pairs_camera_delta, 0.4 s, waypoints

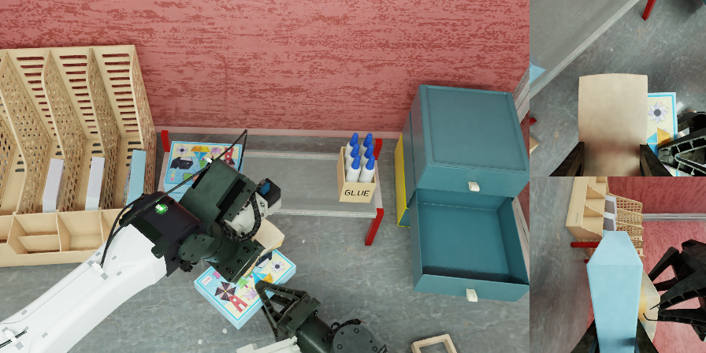R -1 185 806, -72 -55 43, -2 -60 -80, 26. L -35 117 802, 32 25 91, 70 59 -41, 47. Camera 925, 2 -58 -82

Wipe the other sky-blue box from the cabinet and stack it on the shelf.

R: position x=+7 y=-17 z=-8 rotation rx=+2.6 ry=-1.3 rz=+2.3 grip=-26 | L: position x=-50 y=+44 z=-22 rotation rx=-3.4 ry=-0.8 rz=-0.1 grip=-41
